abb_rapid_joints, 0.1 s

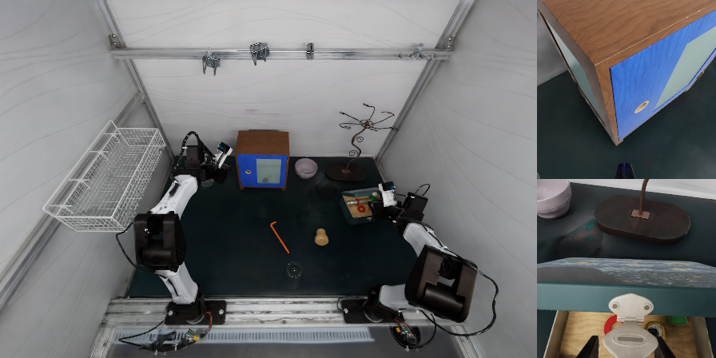R joints -25 79 41 -3 -30 -23, 368 -386 130, 81 16 -56, 20 -98 0, 39. L joints -1 102 82 -23 31 25, 485 217 209, 63 -53 -56, -64 -77 1, 0. Camera -130 65 883, 64 -1 -77, -1 -100 1
T_ROB_R: MoveAbsJ [-25.3,78.9,40.8,-2.6,-29.7,-22.7], vmax, fine, tool0;
T_ROB_R: g_MoveTo 39.3;
T_ROB_L: MoveAbsJ [-0.6,101.6,82.4,-22.9,31.5,25.3], vmax, fine, tool0;
T_ROB_L: g_MoveTo 0.0;

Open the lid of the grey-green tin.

T_ROB_R: MoveAbsJ [-20.9,83.5,49.7,-5.7,-23.6,-17.1], vmax, fine, tool0;
T_ROB_R: g_MoveTo 39.7;
